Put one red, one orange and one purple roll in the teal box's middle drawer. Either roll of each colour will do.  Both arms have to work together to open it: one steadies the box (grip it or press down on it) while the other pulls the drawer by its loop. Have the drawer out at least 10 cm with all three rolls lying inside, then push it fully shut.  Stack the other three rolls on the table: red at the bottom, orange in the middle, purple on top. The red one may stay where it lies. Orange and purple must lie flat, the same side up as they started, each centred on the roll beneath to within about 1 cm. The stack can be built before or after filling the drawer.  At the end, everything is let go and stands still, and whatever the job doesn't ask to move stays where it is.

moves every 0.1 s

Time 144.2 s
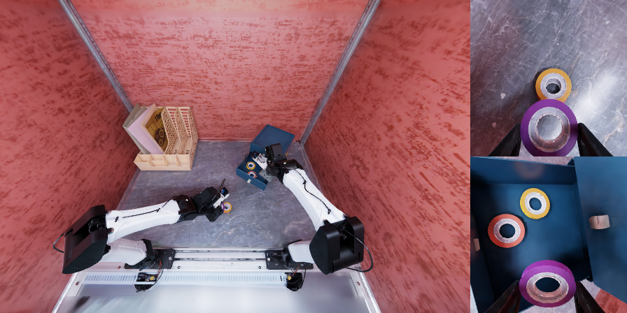C551 R546653354498583555566459563052 L484680312538587532566499425053

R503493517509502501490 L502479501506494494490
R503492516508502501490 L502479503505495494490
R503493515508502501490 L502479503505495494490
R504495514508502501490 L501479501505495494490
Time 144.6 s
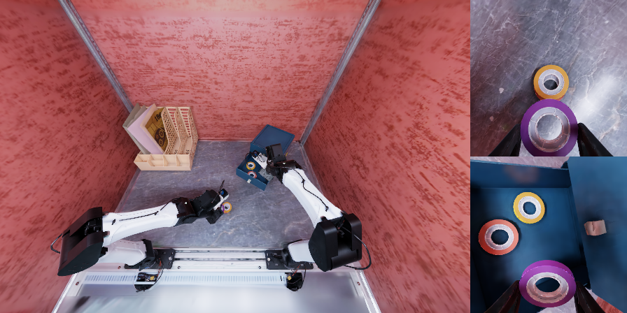C551 R546654357498582558567458561052 L484679310537587534569499427053

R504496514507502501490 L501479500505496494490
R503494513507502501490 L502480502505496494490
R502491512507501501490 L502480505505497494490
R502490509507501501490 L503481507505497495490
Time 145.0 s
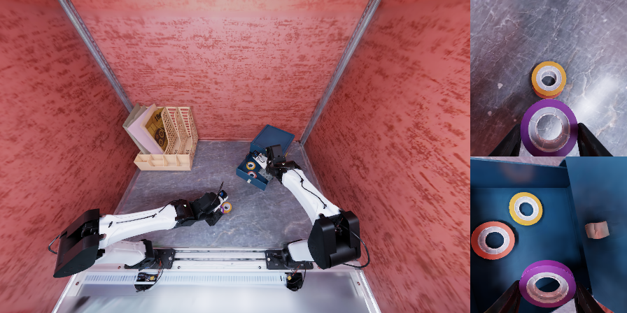C551 R546656358498581559568458560052 L484679309536586535570499428053

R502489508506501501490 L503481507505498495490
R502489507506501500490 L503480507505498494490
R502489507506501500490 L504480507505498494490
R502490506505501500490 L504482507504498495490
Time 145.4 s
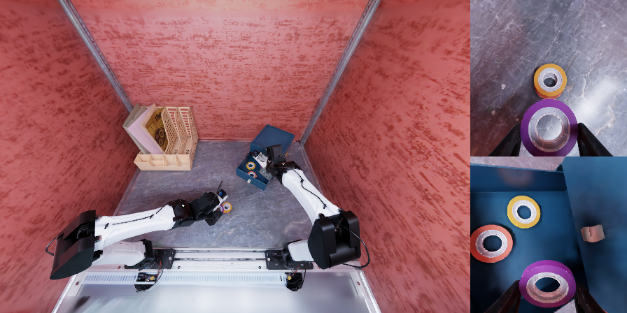C551 R546655360498580561568457559052 L483676309538585537571499429053

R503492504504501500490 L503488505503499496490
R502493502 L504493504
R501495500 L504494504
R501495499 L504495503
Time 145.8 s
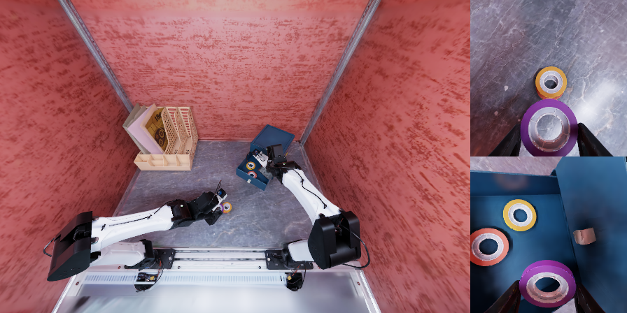C551 R547654361497578562568456558052 L484675310539584538571499429053

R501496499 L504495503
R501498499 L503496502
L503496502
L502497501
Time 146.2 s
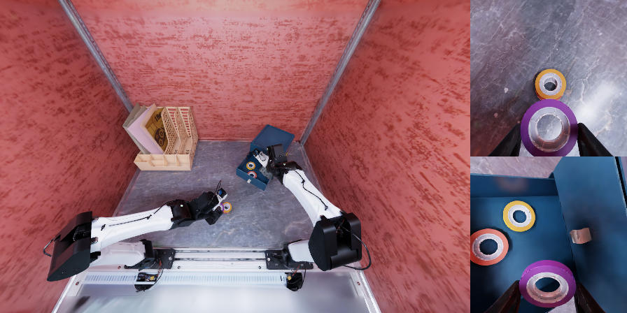C551 R547653360497578563568455558052 L484675310540583539571499429053

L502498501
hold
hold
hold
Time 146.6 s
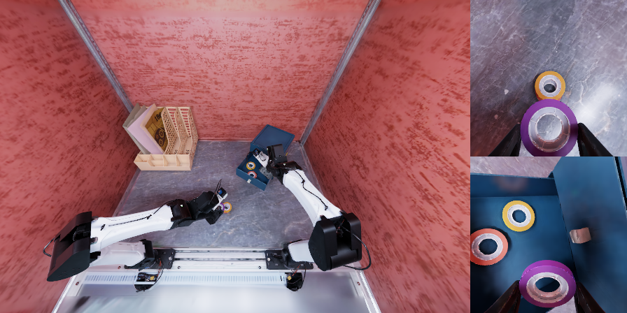C551 R547653360498577563568455557052 L485674310540583539571499429053

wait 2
L503503503
L507505507
R499505500497500500490 L514509513
R498509501494500499490 L519516518
R497518503489500498490 L520524518
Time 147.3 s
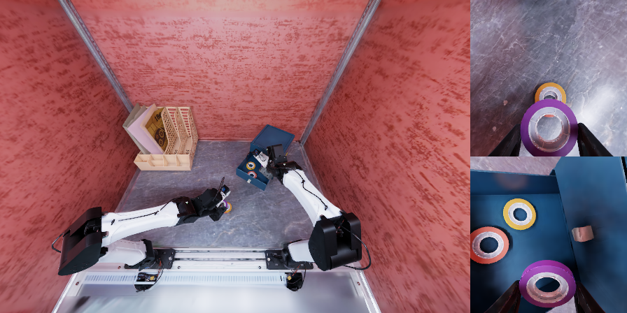C551 R547654360498579561568456558052 L489675315540582540572499430053

R495526506484500497490 L519527517
R494531506482500497490 L514528510
R494532503481500497490 L509528505
R495529499482501497490 L505525501
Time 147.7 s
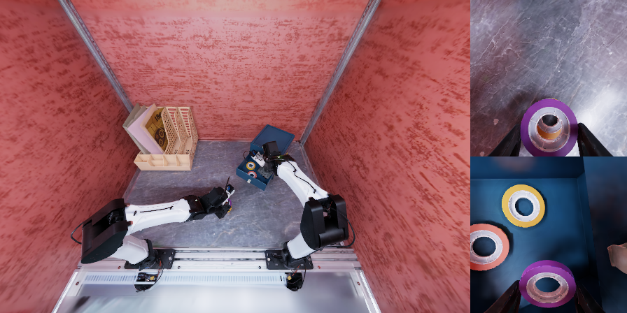C551 R546663362501588548567464565052 L494681319540582541572499430053

R495526499483501498490 L501526499
R495521498485501498490 L496527496498502503490
R495519497487501499490 L494526494497502504490
R495514496490500499490 L494522494497502504490
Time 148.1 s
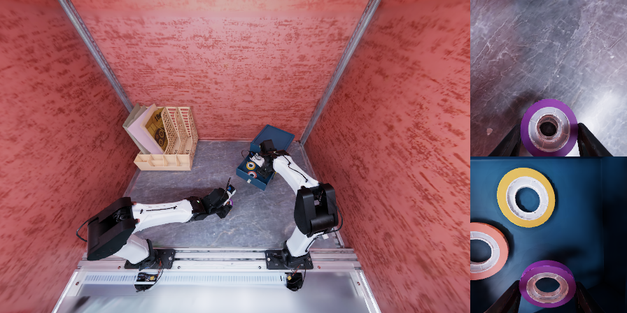C551 R546668362504593537566470569052 L495684320542581541572499430053

R495512496492500500490 L493520494497501504490
R495509497494500500490 L492521493497501504490
R494507499495500501490 L492521493496501504490
R494506500496500501490 L491521493496501505490
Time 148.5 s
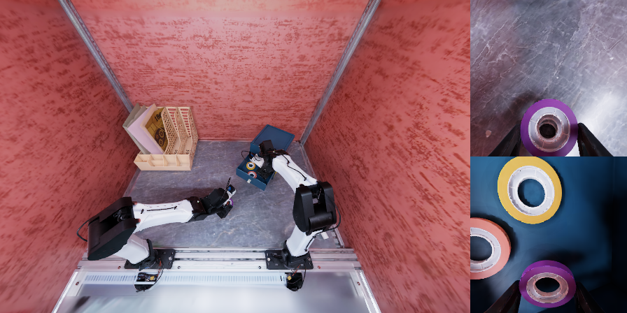C551 R546670361505594534566472570052 L495684320543580542572498430053

R494506500497500501490 L491521493496501505490
R494506500497500501514 L491521493496501505490
R494506500497500501512 L492518494497501504490
R496499499500500501510 L495512496498501503530
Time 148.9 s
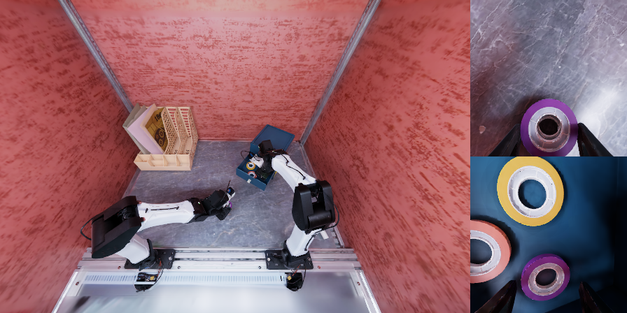C551 R546671362505594532566473570063 L493689318539583539571499430055

R498491497504500502500 L499504499499501501530
R501477494511500503500 L501501500500501500524
R504463492519500504500
R504451494525500505500 L500493500
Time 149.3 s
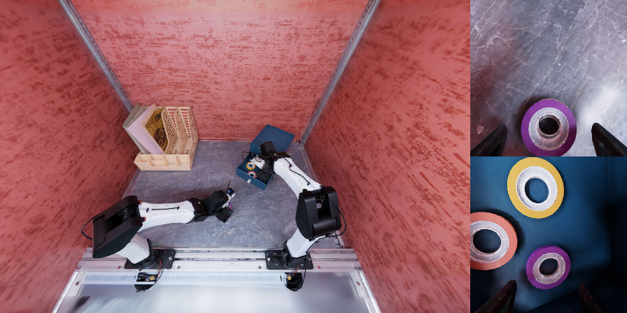C551 R546666359503592540567469568063 L493689318540583538571499429082

R504444502529500506500 L500487500
R505444499524505508500 L501475501505498497500
R507446493518509509500 L504463503510496493500
R511449488511513511495 L509457507515495489500
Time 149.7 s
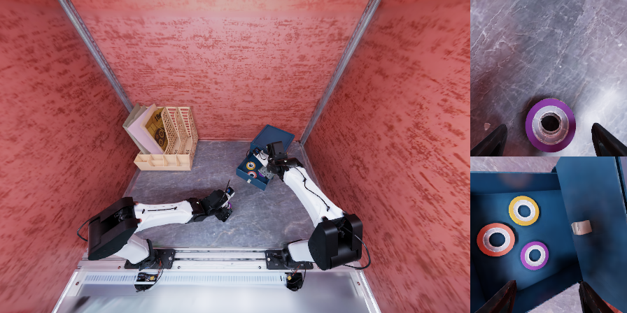C551 R547649357498581559572460557062 L493685319541581542571500430082

R515452485506516512495 L512460509517494488500
R516456486502516512500 L512470509515493488500
R519457492501517513476 L515475512515492488481
R522459497499517514476 L519474515516492486481
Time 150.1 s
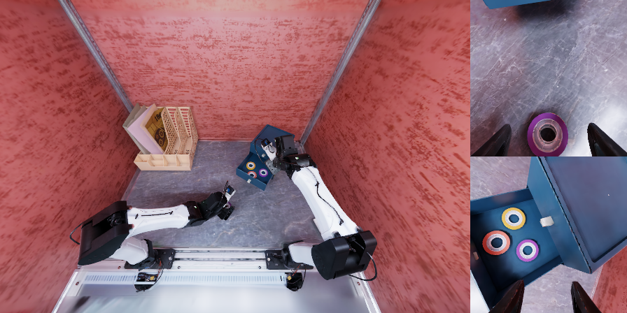C551 R552635355499578563584466543041 L497679321547570553573503432069

R522466500499515513488 L520474515516493486490
R520478512498515513474 L522479516516493486483
R517490521496515513474 L522483517516493486484
R515495526496514512487 L521484515515493487491
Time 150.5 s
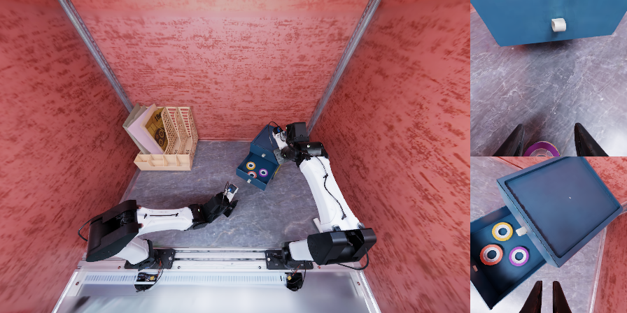C551 R558626360501578562593477529010 L503675325551557564577503436048

R513498532498514512490 L522482515515494486494
R511500534499514513490 L522480515516494485494
R510501537500513512500 L522480514515495486500
R508502528501510510500 L517482510512496489500
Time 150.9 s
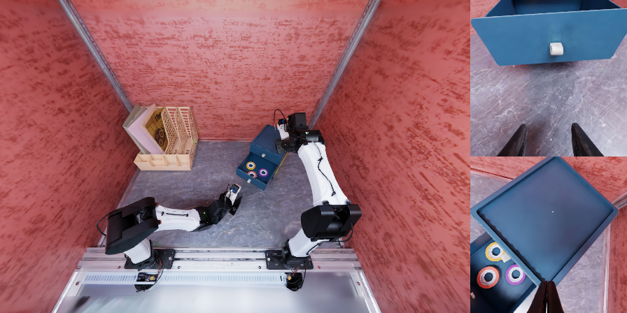C551 R562627372500580560598487516000 L509674329554544572579503439042

R505503523501509508500 L515480509511496489500
R504501519502508507500 L515478508511497490500
R504499522503508507500 L514481507510497490500
R504501521502507506500 L514482506508497492500
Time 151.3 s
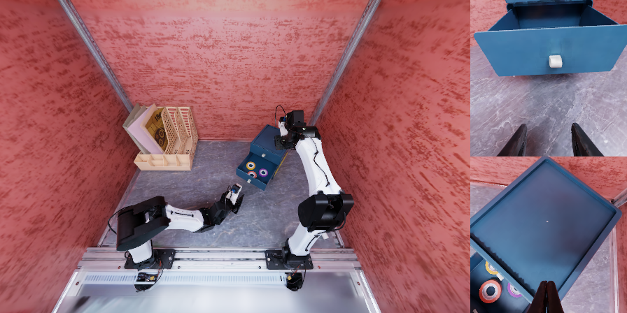C551 R562630377500581559599493509000 L511673331554535576581503441042

R505501519502506505500 L513481505507498492500
R505499516503505504500 L513481504507498492500
R505499513503504503500 L511482504506498493500
R504498512503504503500 L511485503506498494500
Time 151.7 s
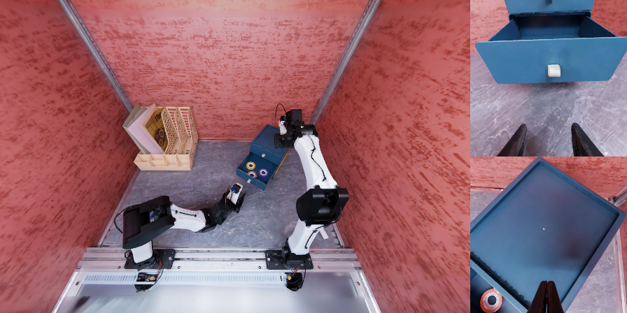C551 R562631381500581558600497505000 L513672332555530578581502442042

R504497514503504503500 L510485503505499494500
R504498515503504503500 L511486502505499494500
R504498512503503502500 L509487501504499495500
R504499508503502502500 L508487501504499496500
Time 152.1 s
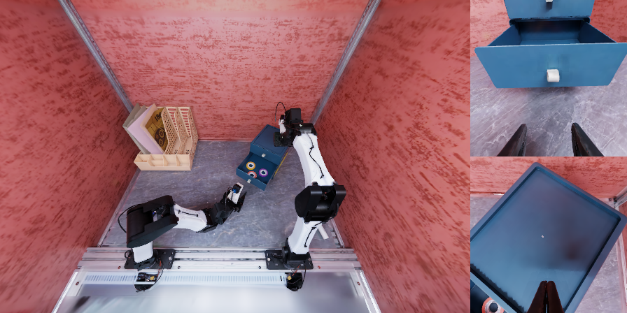C551 R562632383500581559600499502000 L514671333555527579582501442042

R504497506503502501500 L507487501503499496500
R504496505503501501500 L507488500503499496500
R504496505503501501500 L507489500502499497500
R504496505503501500500 L506491500502499497500
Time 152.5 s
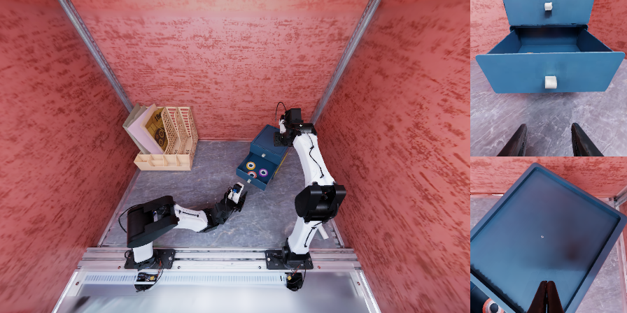C551 R562632384500581559600499501000 L515669333556524579582500443042

R504497505 L503495500
R502498504
R501499502
hold
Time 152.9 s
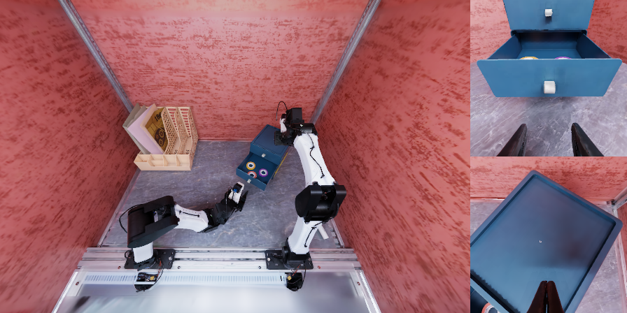C551 R563631385500579561600499501000 L516668333555523580582500443042

hold
hold
hold
hold
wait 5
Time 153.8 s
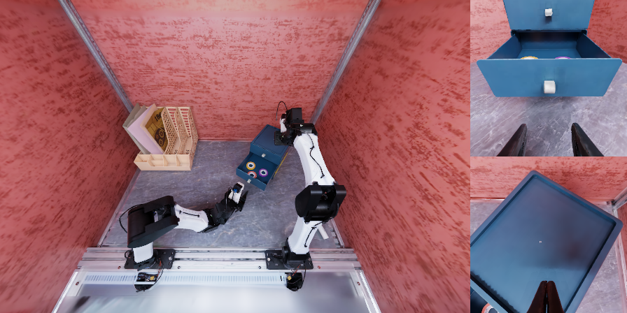C551 R563631385500579561600499501000 L516668333555523580582500443042

hold
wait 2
R501502504503500501500 L502500503
R501504509505500501500 L505500506
R502507517510500500500 L511498515
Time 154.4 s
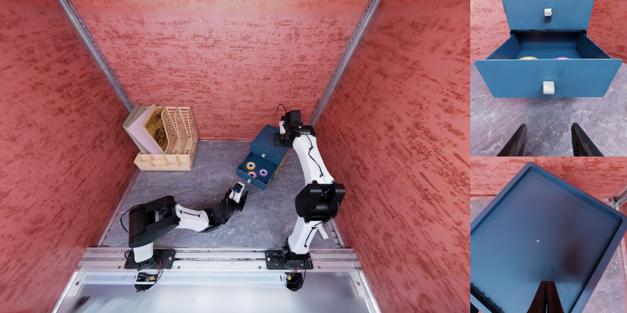C551 R563636386500580560600499500000 L517668334555522580582500443042

R501502524516500500500 L515497522
R500499521516500500500 L515498524
R500493516514500500500 L512501525498500503500
R500496510509500500500 L509505521498501504500
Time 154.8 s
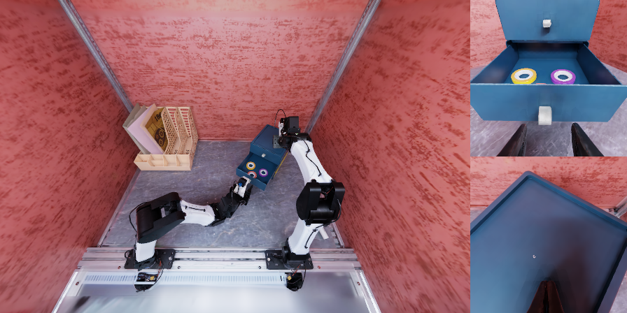C551 R564639391500573568600499500000 L522665341555520581583499444042

R500499505505500500500 L508506518498501504500
R500502501 L507508516498501504500
R500505498 L507508515498501504500
R500507497 L507506516498501503500
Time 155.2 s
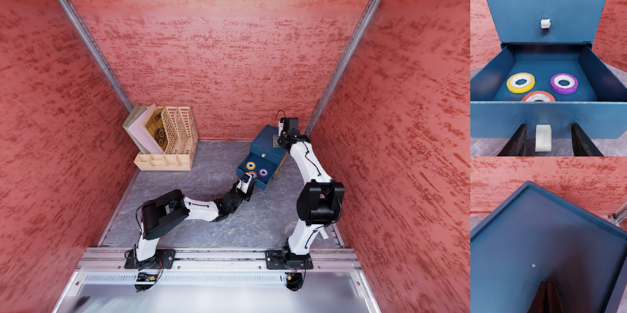C551 R564639393500569572600499500000 L526666345555521581583499444042

R499509496 L507505518498501503500
R500509496 L510505522
R499509495 L513504526
R499509494497500500500 L516504531
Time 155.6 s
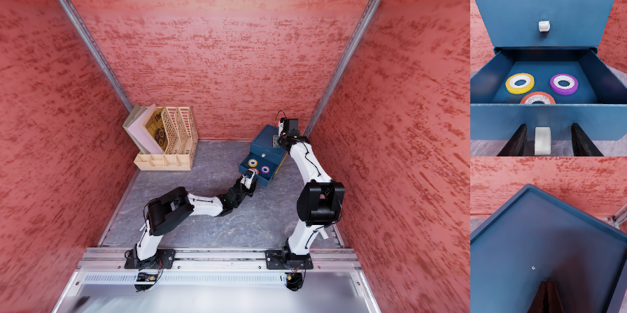C551 R564639394500568573600500500000 L530666352555522581583500444042

R499509493496500500500 L517505533
R499509493496500500500 L518505535
R499509493496500500500 L518505535
R499509493496500500500 L518505534498501503500
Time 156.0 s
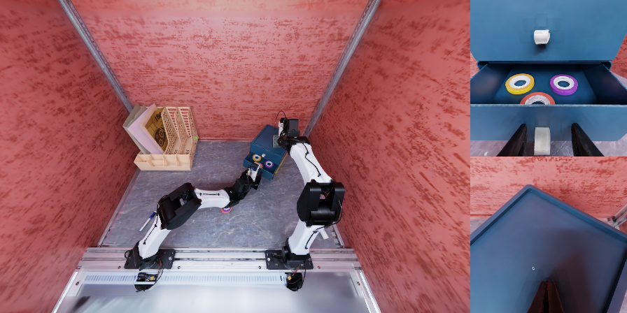C551 R564639394500567574600500500000 L537666362555521581583499444042

R499509493496500500500 L518506534498501503500
R499509494495499500500 L515507530498501503500
R499509494496499500500 L512508527498501503500
R499508495496500500500 L507508521498501503500
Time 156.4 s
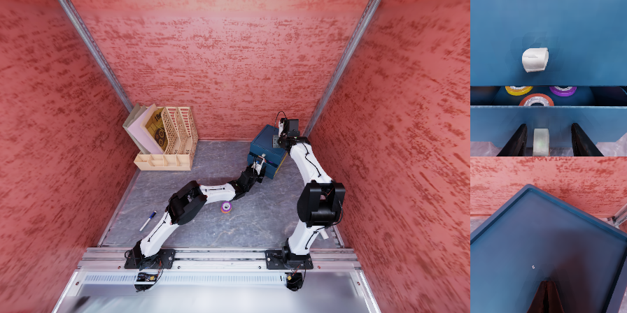C551 R564639393500567574600500500000 L544665371555521581583499444042

R500507496496500500500 L504508517498500503500
R500507496496500500500 L502508514497500503500
R500507497497500500500 L502508512497500503500
R500507497497500500500 L501508512498500503500
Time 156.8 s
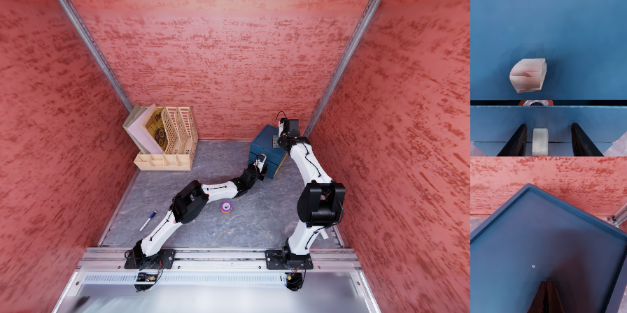C551 R564639393500568574600500500000 L546665374555521581583500444042

R500507497497500500500 L500508511498500503500
R500507497497500500500 L499508511498500502500
R500507497497500500500 L498508510498501502500
R500507497 L497507509
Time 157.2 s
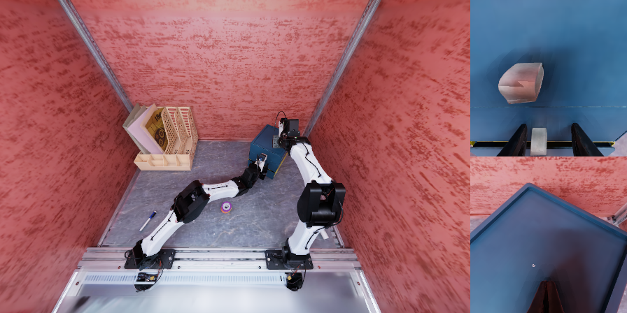C551 R564639393500568574600500500000 L547666375555522580582500443042

R500506498 L497507508
R500506498 L496507509
R500506498 L496506509
R500506499 L492506504499500502505
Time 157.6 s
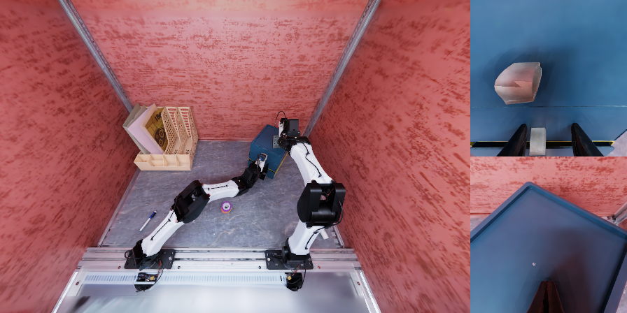C551 R564639393500568573600500500000 L547666375556522580582500443043

R500506499 L489507498499500502505
R500501499 L480507486499499501516
R500495498 L473503474499499501513
R500495499 L478486475501500498507
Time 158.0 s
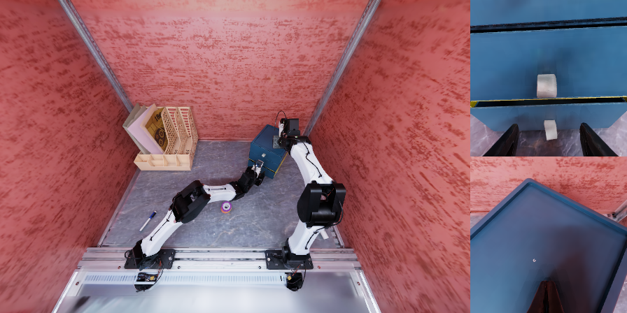C551 R564639391500570571600500500000 L540679370553533578582504442059

R500485497500500500514 L481461475505499493515
R500476496502500500510 L484449471507499489515
R500472496504500500507 L484455470506499491508
R500465493506499500540 L484463471505499492510
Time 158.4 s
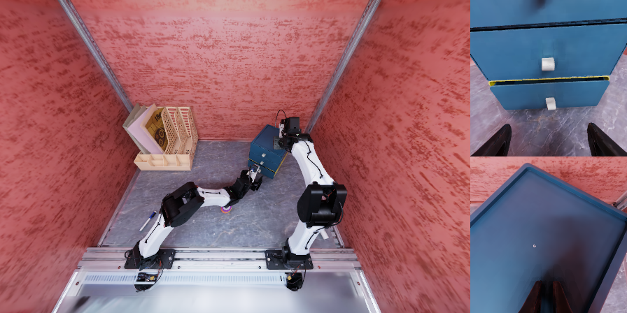C551 R564639387501576566600500500020 L535675361555530578581503442076

R500459490509499500540 L484470476504498493510
R499456491510499500531 L483475480503498494506
R499453494513499500535 L488475486503498494500
R499451500516499500530 L492473490503498493500
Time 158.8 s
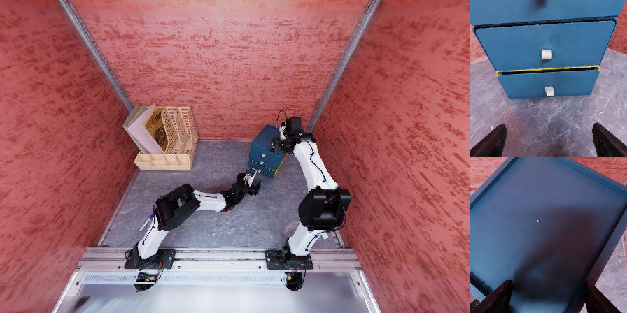C551 R563638379499580559600501501078 L531674356555529578581504441083

R501450502518500499513 L494473492503498493500
R504453504518501499500 L494474493503498494500
R504451508519501499500 L494475493502498494500
R504450514521501498500 L495476494502498494500
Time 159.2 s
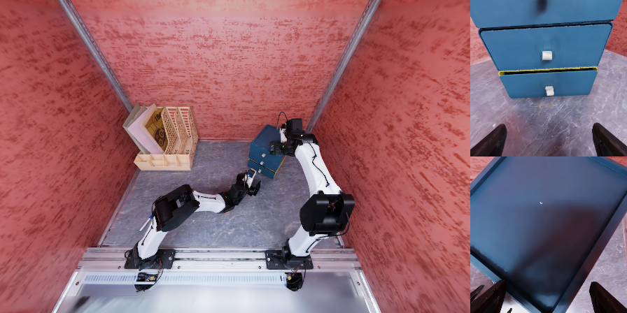C551 R563639374498583556600502501085 L530673355555528579581504442083

R504447516522500498500 L496477495502498494500
R504445515523500498500 L496477496502498494500
R504444514524501499500 L496478496502499495500
R504445516524501499500 L496479496501499495500
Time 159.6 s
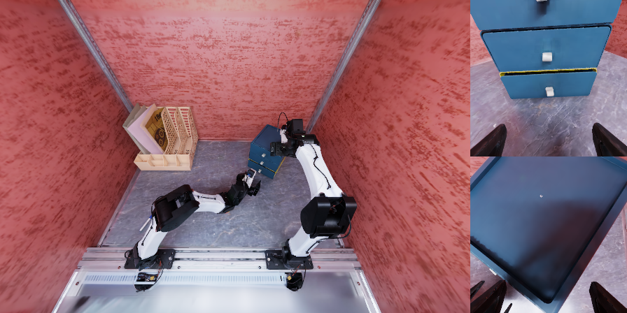C551 R563638371498584555600502501085 L530673354555527579581503442083

R504446520524501499500 L496479496501499495500
R504447523524500498500 L498480497501499495500
R504449524524500498500 L499486498501499496500
R504449524524501499500 L499496499
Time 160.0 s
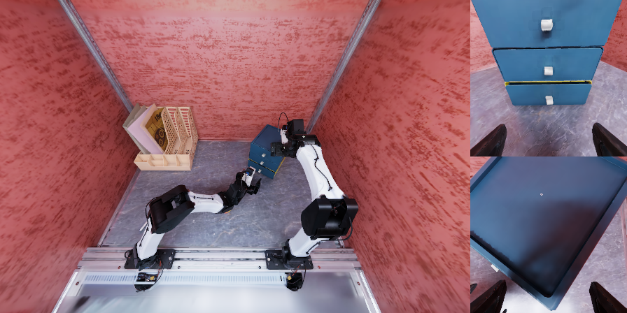C551 R563637371498583555600502501085 L530666354556523580582500443083

R504449524524501499500 L499504500
R504450524523500499500 L499506500
R503457525521500499500 L500505500
R502466524517500499500 L500505500
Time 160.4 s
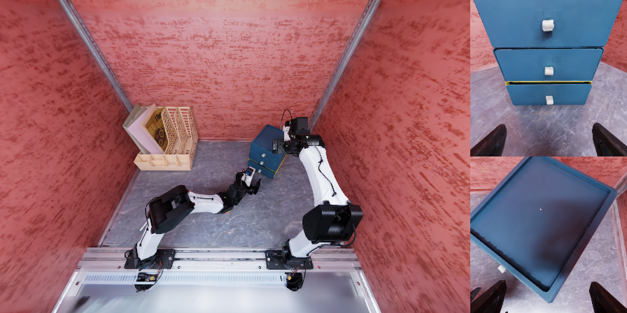C551 R564630372499578563600501500085 L530666353555523580582500443083

R500475522514500499500 L500505500
R500481518511500499500 L500505500
R499486515509500499500 L500505500
R499490511506499499500 L500504500
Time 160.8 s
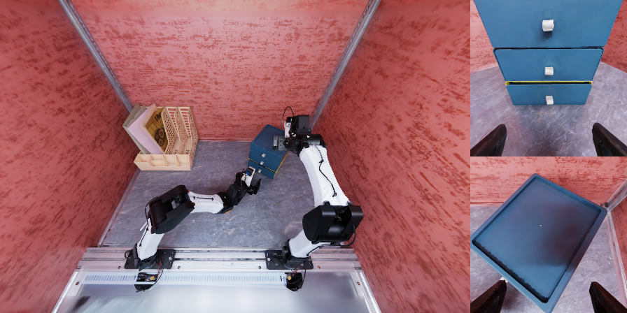C551 R564626376500572569600501500085 L530666353555523580582500443083

R499493508504499500500 L500504500
R499497504 L500504500
R498502502 L500504500
R498505500 L500504500
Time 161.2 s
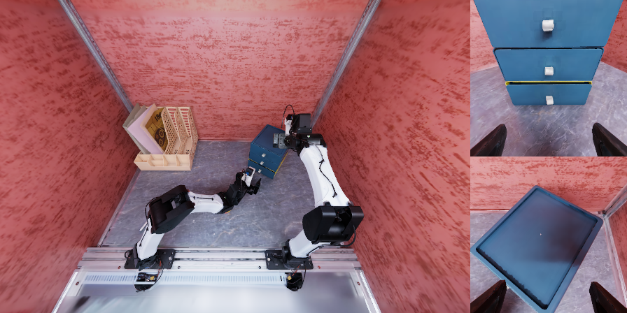C551 R564624377500570572600500500085 L530666353555523580582500443083

R499505500 L500504500
R499505500 L500504500
R499505500 L500504500
R499505500 L500504500
R499505500 L500504500
R499505500 L500504500
R500504499 L500503500
R500503499 L500503500
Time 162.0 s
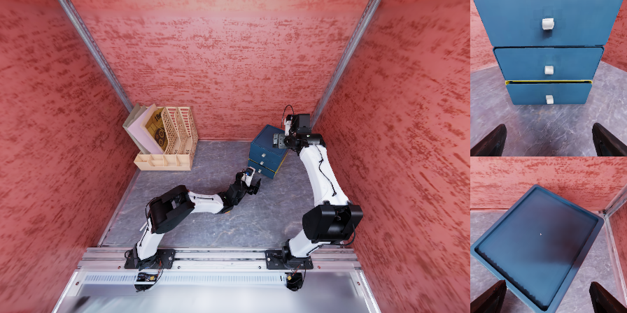C551 R564624378500570571600500500085 L530667353555523580582500443083

R500502498
R499502498
R500502499
R500502499
hold
L493498500
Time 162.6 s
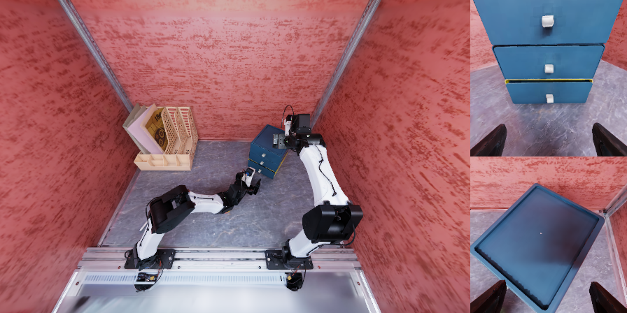C551 R564625377500570571600500500085 L529667353555524580582500443083

L487496500500498500500
L473492500500496500500
L464480501502495498500
L465468504503495496500
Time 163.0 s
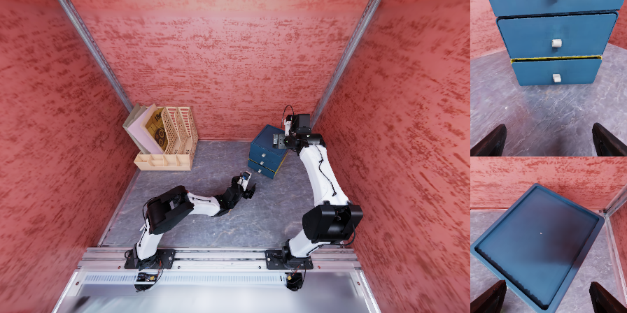C551 R564625377500570571600500500085 L522674351552531579583504444083

L463456508505493493500
L465455508506493492500
L464461505505494493500
L474467505505495494500
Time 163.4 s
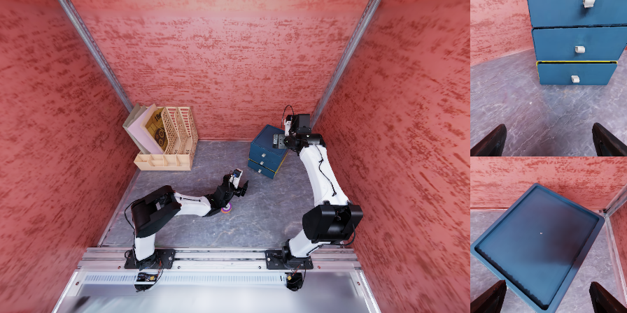C551 R564625377500570571600500500085 L511669352548530583586503449083

L478469505505496494500
L482470504505496494500
L481471504504496494500
L482469505504496494500
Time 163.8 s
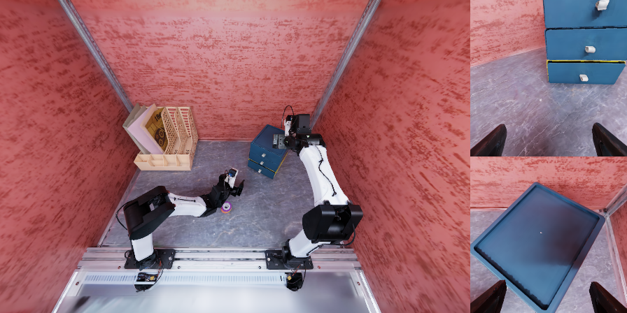C551 R564625377500571571600500500085 L506667352546529584587503451083

L484470505505497494500
L486473504504497494500
L487475503504497495500
L487475503504497495500
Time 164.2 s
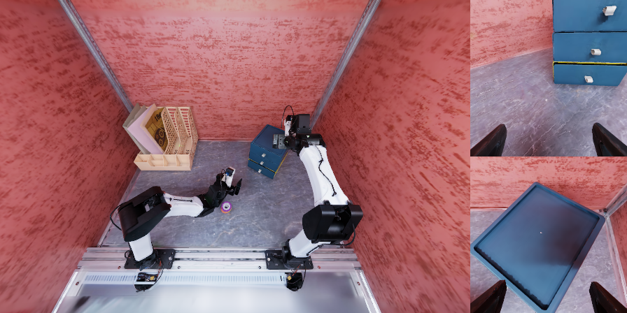C551 R564625377500571571600500500085 L503666352545529585588503452083

L486474504504497495500
L488474504504497495500
L492476504504498495500
L494478503504499495500
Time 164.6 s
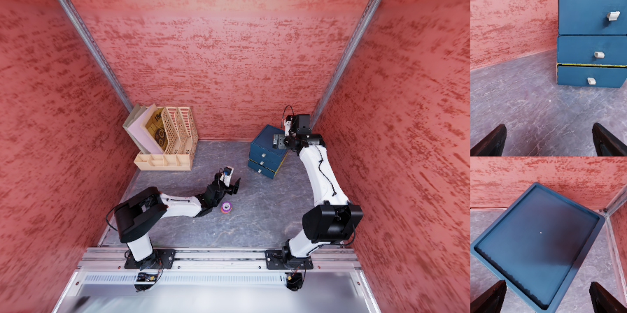C551 R564625377500571571600500500085 L501665352544528585588503454083

L495480503504499495500
L495479503504499495500
L496477503504499495500
L497479503504499495500
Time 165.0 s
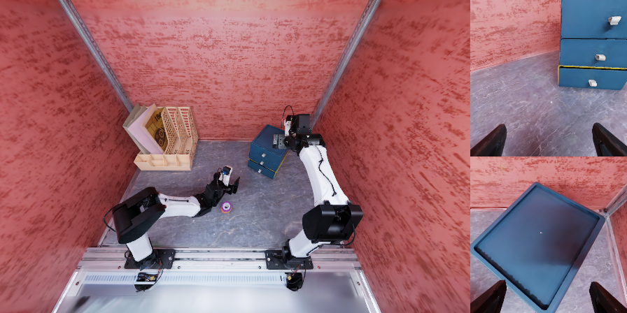C551 R564625377500571571600500500085 L500662353544526586589502454083

L499485502503499496500
L500494501
hold
L499502500
